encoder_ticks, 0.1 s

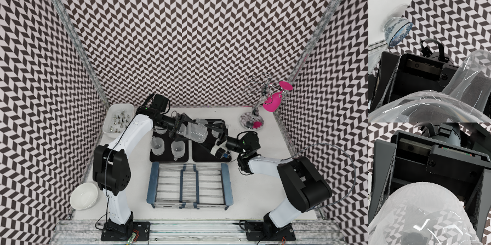R joints 22 95 40 69 -51 -54, 328 -32 258, 28 95 15, 37 -25 89, 91. L joints -20 108 97 -49 67 -71, 349 22 259, -12 -93 -34, 58 -35 73, 73. Camera -112 52 887, 63 0 -78, 0 -100 0
2295,3127,2498,2836,1465,1431,91,1823,3273,3149,1495,2805,1246,73

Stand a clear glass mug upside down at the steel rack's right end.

2300,3139,2500,2829,1466,1422,91,1823,3280,3151,1489,2802,1253,32
